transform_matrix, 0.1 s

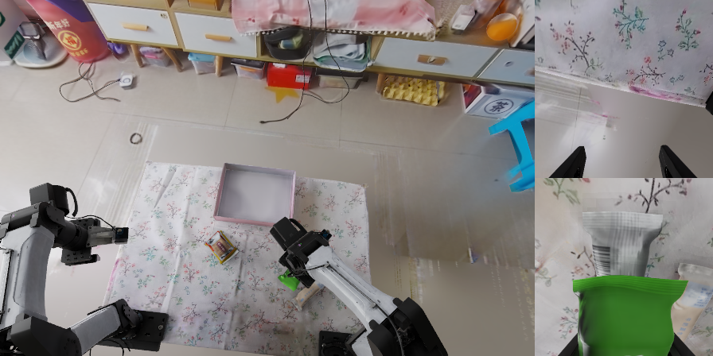R 187 -143 47, -3 -5 -100, -61 -79 5, 59. L 180 410 124, -1 0 -100, -97 -24 0, 62. Camera 70 -48 920, 41 3 -91, 10 -99 2
right matrix: 0.795 -0.606 -0.029 0.187 -0.606 -0.794 -0.047 -0.143 0.006 0.055 -0.998 0.047; gripper: 0.059
left matrix: 0.242 -0.970 -0.005 0.180 -0.970 -0.242 0.005 0.410 -0.006 0.004 -1.000 0.124; gripper: 0.062

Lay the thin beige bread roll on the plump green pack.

right gripper: 0.068
left matrix: 0.243 -0.970 -0.005 0.180 -0.970 -0.243 0.005 0.410 -0.006 0.003 -1.000 0.124; gripper: 0.063
